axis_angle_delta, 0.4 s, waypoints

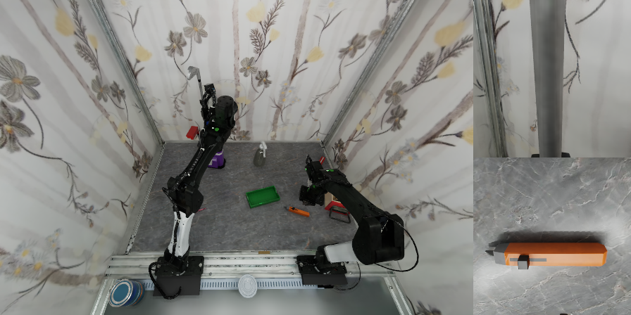R 243 -269 113, 4 5 -100, -34 -94 -5, 7. L 558 207 458, 81 59 1, 59 -81 1, 11. Camera -112 73 897, 63 -2 -78, -1 -100 1

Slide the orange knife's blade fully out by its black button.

right position: -0.2 0.1 -0.1; rotation: 0.45 0.89 0.03 0.6; gripper: 0.6
left position: 0.8 -0.4 -3.0; rotation: 0.41 0.56 0.72 4.5; gripper: 0.0
